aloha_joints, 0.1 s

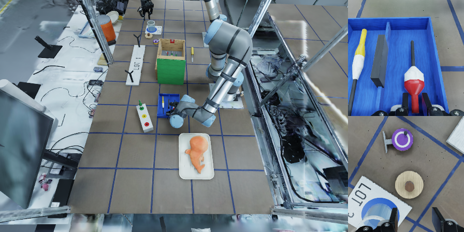R joints 78 -62 75 -106 -90 -136, 704 -390 190, 1 0 -100, 83 56 1, 46. L joints -36 -115 -112 -79 67 -208, 422 545 24, 1 -66 -75, -100 -1 0, 21. Camera 455 1131 1014, -2 -48 -87, -100 -1 3
[-0.632, -2.001, -1.950, -1.370, 1.172, -3.635, 0.25, 1.357, -1.078, 1.315, -1.846, -1.572, -2.377, 0.54]

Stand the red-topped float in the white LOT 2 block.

[-0.631, -2.001, -1.950, -1.371, 1.172, -3.634, 0.22, 1.357, -1.078, 1.315, -1.846, -1.572, -2.377, 0.54]
